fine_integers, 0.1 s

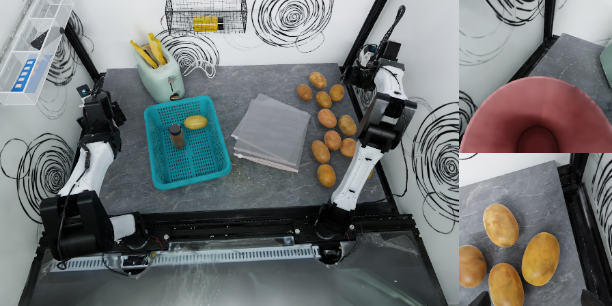R 540 -497 137, 64 6 -76, -15 -97 -20, 77. L 362 414 206, 75 45 -48, 52 -85 1, 75. Camera -198 27 901, 49 -3 -87, -5 -100 1
54036,-49721,13706,-28064,3122,-10096,7682,36197,41351,20601,-23978,-6789,-14278,7526

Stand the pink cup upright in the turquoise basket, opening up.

54037,-49720,13720,-28070,3110,-10079,7696,34504,35802,24039,-25333,-4834,-14448,3383
